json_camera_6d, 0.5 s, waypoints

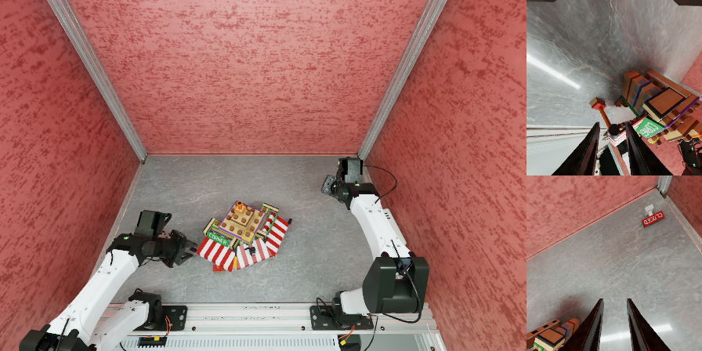R 254 42 874, -2 -2 100, 92 39 3, 31. L -244 255 800, 52 31 80, 40 -91 10, 34. Camera 893, 1 -63 -77
{"right": {"position": [0.254, 0.042, 0.874], "rotation": [0.395, -0.919, -0.013, 0.918, 0.395, 0.030], "gripper": 0.031}, "left": {"position": [-0.244, 0.255, 0.800], "rotation": [-0.759, -0.266, 0.594, 0.397, -0.912, 0.099], "gripper": 0.034}}

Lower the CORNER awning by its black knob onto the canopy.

{"right": {"position": [0.253, 0.042, 0.874], "rotation": [0.395, -0.918, -0.013, 0.918, 0.395, 0.023], "gripper": 0.032}, "left": {"position": [-0.245, 0.253, 0.804], "rotation": [-0.767, -0.271, 0.581, 0.392, -0.915, 0.091], "gripper": 0.033}}
